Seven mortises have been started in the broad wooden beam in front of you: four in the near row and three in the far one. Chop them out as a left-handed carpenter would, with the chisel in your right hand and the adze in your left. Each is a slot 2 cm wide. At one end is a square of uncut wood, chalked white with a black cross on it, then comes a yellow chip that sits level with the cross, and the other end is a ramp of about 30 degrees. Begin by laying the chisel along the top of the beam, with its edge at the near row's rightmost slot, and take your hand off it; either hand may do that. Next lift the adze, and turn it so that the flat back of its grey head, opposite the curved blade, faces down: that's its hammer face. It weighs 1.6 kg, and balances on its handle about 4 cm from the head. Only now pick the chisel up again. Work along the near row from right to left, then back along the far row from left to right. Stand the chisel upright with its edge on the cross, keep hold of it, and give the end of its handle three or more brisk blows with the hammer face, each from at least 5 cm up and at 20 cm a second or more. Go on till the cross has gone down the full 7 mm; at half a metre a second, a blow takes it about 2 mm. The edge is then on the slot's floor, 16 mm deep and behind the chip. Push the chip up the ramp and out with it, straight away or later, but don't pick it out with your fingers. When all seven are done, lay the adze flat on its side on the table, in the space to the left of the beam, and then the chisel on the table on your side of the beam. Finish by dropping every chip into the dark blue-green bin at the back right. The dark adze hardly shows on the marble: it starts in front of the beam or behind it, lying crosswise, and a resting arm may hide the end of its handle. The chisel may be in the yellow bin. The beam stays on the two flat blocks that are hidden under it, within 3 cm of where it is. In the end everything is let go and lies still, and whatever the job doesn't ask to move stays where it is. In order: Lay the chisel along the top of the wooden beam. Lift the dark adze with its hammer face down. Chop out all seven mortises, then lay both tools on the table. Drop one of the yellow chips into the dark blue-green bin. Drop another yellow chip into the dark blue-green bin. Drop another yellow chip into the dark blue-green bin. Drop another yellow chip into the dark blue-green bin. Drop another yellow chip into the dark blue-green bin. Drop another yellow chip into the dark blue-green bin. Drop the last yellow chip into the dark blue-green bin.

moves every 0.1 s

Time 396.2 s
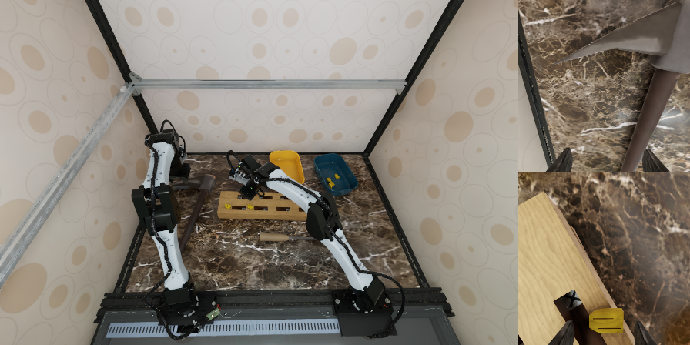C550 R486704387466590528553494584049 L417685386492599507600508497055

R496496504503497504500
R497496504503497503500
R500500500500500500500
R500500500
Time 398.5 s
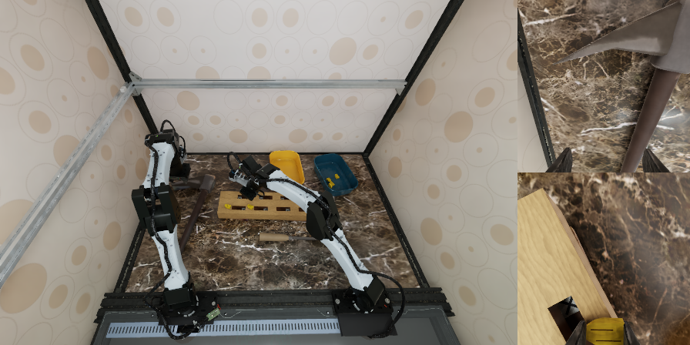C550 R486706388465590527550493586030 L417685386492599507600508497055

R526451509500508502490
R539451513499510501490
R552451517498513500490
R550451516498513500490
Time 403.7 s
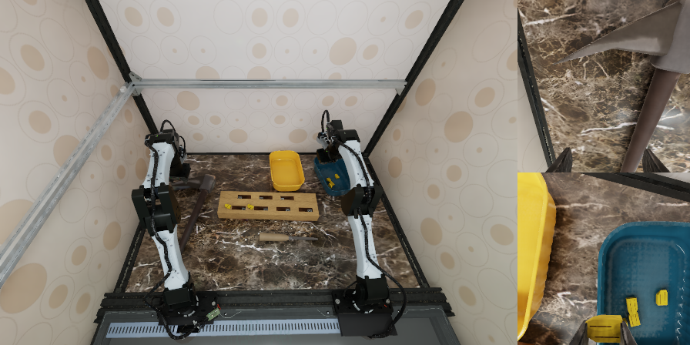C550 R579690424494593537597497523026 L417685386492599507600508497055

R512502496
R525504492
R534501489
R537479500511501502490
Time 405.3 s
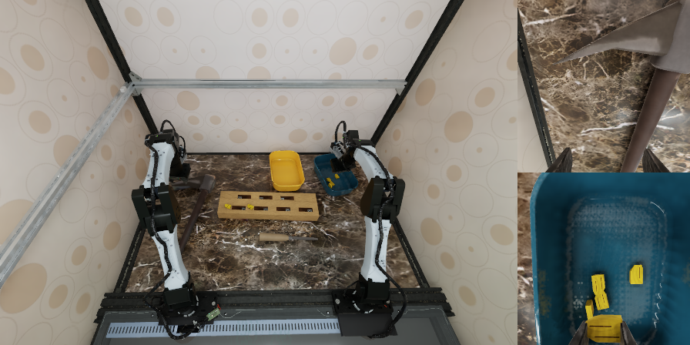C550 R596700416495595532597497524026 L417685386492599507600508497055

R505478502506501501521
R505478502506501501521
R505478502506501501517
R505478502506501501500
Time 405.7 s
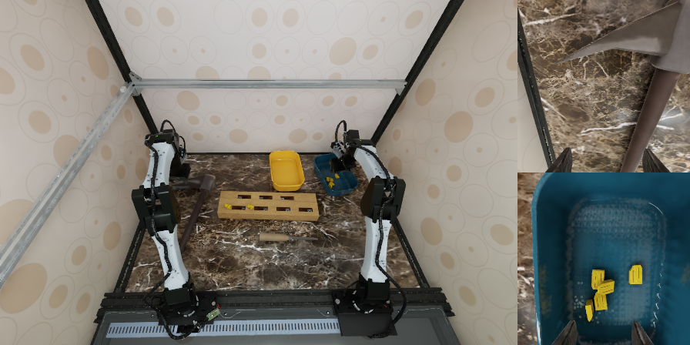C550 R596699417495594532597497524045 L417685386492599507600508497055

R505480502506501501500
R504487502504501501500
R501496501
R499504500
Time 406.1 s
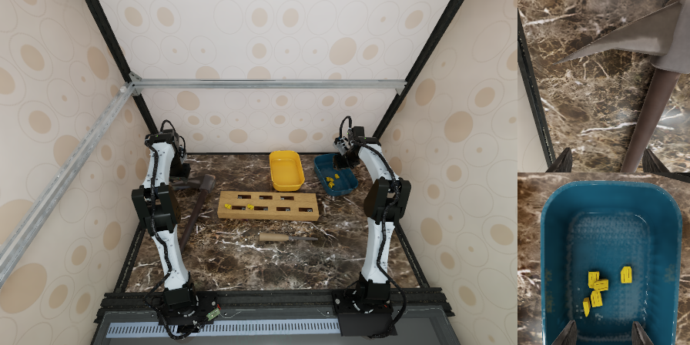C550 R598692417494592538597497523045 L417685386492599507600508497055

R499506499
R499506499
R499505500
R499505500
R499505500
R500505500
R500504500
R500504500
R500504500
R500504500
R500504500
R500504500
R500504500
R500504500
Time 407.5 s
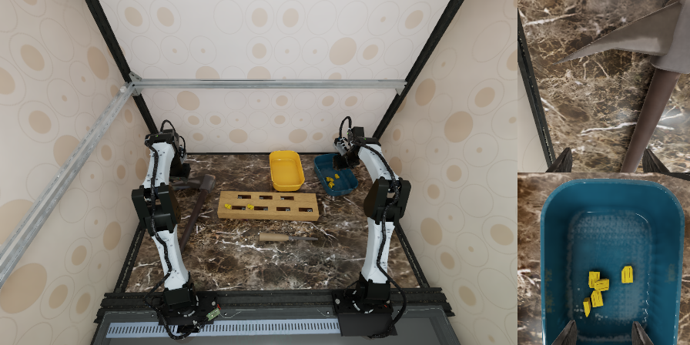C550 R597693417494592538597497523045 L417685386492599507600508497055

R500503500
hold
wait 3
R494500500500499500500
R477500500499496500500
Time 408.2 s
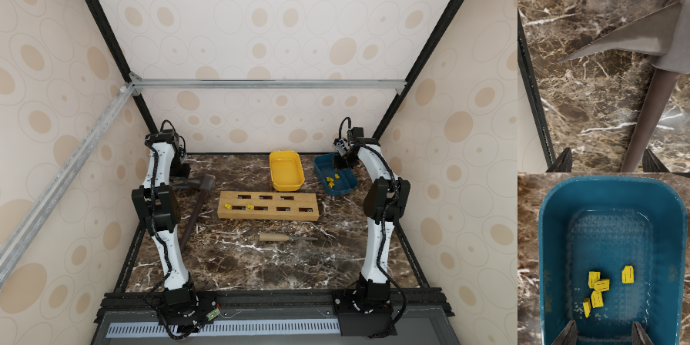C550 R597694417494593537597497523045 L417685386492599507600508497055

R452501499498492499500
R419502495497486499500
R392501487496481499500
R376500475495479498500
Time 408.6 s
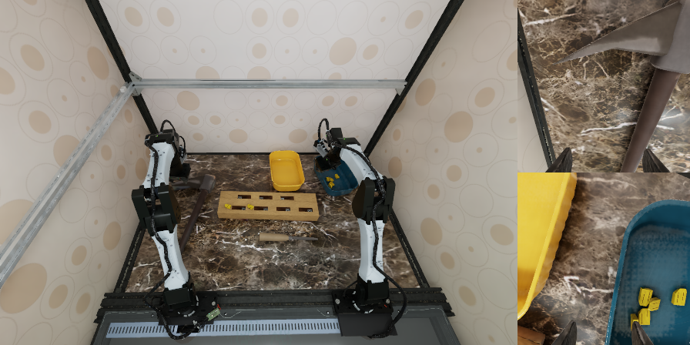C550 R577696417489593534593498536045 L417685386492599507600508497055

R373499463494478497500
R374500450494478495500
R381502437494479494500
R391503426494480493500
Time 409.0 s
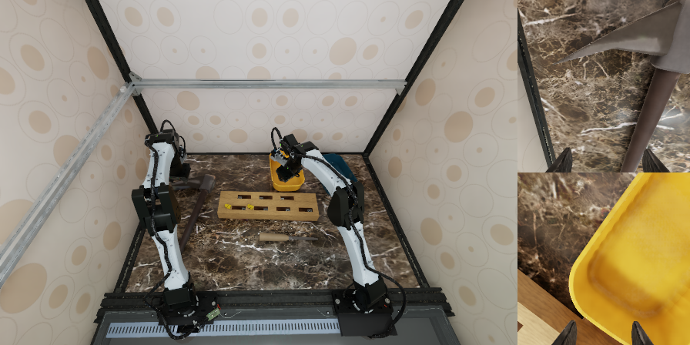C550 R525696400481595525576498565045 L417685386492599507600508497055

R404503422494481493500
R420502425496483493500
R439501432497486493500
R460501444498490493500
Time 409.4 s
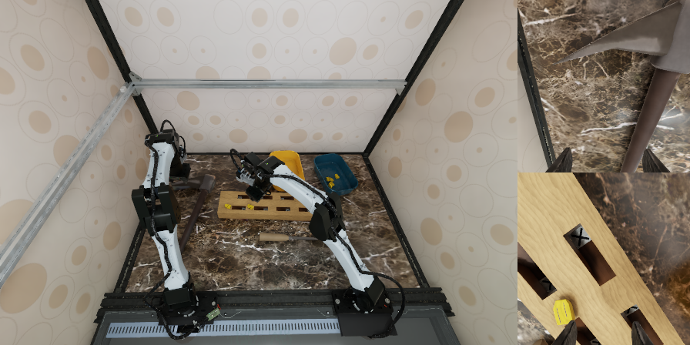C550 R495697376480597517558498581045 L417685386492599507600508497055

R480500464499495494500
R496499483499499495500
R506498497500502496500
R508498502500503497500
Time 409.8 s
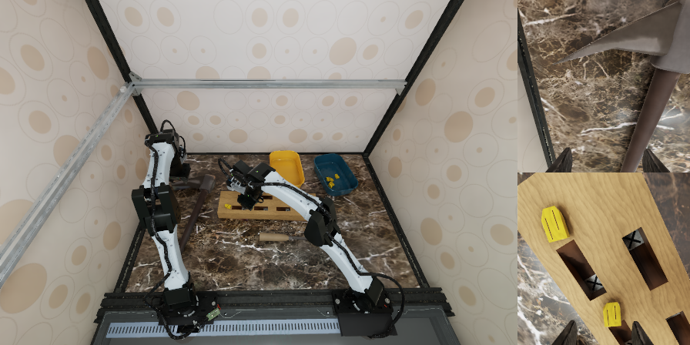C550 R489698368481597515554497584045 L417685386492599507600508497055

R509498501500503497500
R508498501500503497500
R508498501500502497500
R506498502
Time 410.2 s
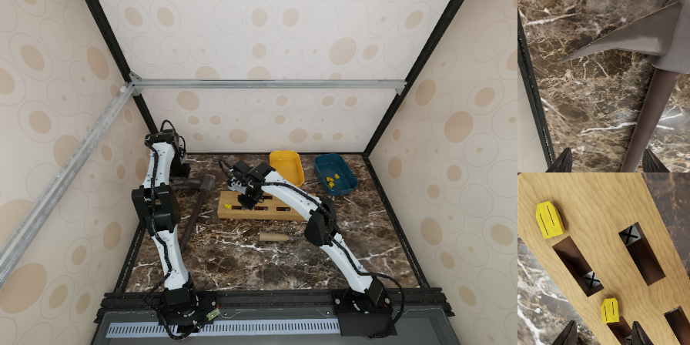C550 R490697368483597515555496583045 L417685386492599507600508497055

R504498501
R502500500
R501501499
hold
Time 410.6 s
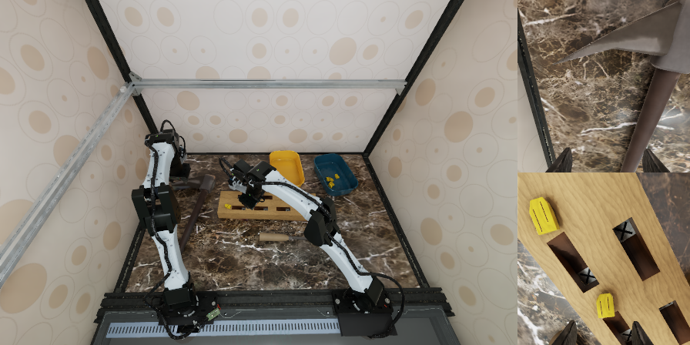C550 R492697369485598515556496583045 L417685386492599507600508497055

hold
hold
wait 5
R500503500500498501500
R500506500500496501500
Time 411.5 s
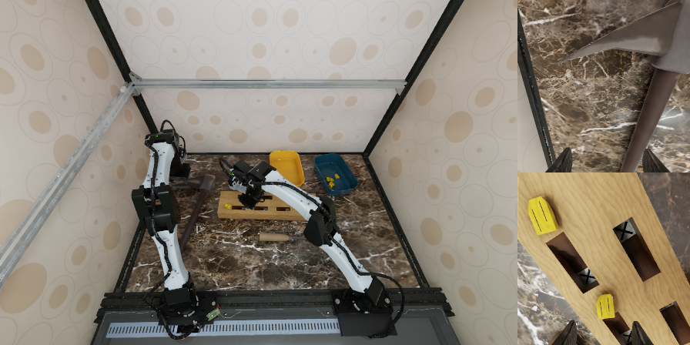C550 R492698369485598515556496583045 L417685386492599507600508497055

R500507500500496501500
R499502501501495502500
R497497503503494503500
R498495503503494504500
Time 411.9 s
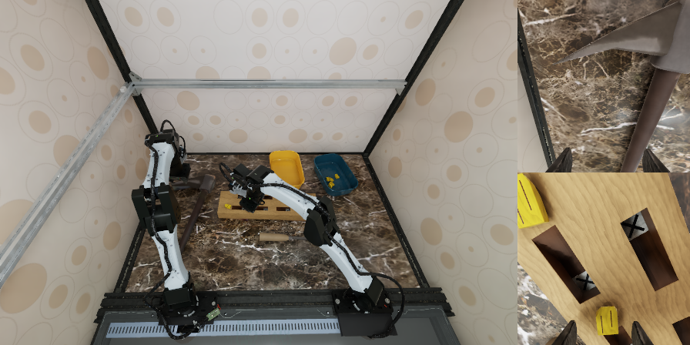C550 R492704368488598513553495585045 L417685386492599507600508497055

R498494503502495504500
R498491503503495505500
R498492503502496504500
R498495503502497504500
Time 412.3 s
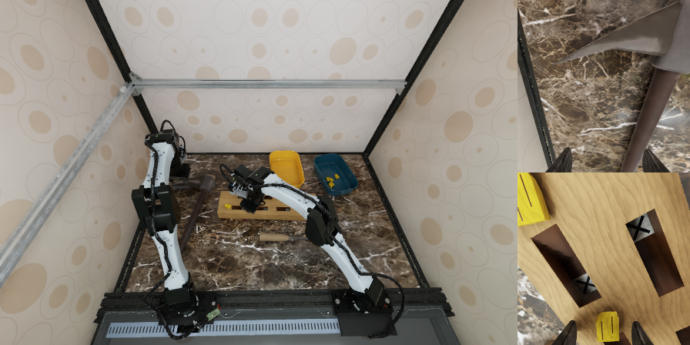C550 R492705368486598513550496586045 L417685386492599507600508497055

R499498503502498503500
R499499502502498503500
R500500500500500500500
hold
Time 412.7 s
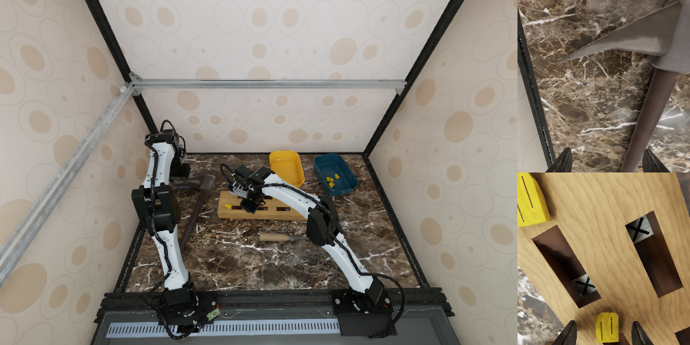C550 R492704368485598513550496586045 L417685386492599507600508497055

hold
hold
R502501499500500500462
R501501499500500500462
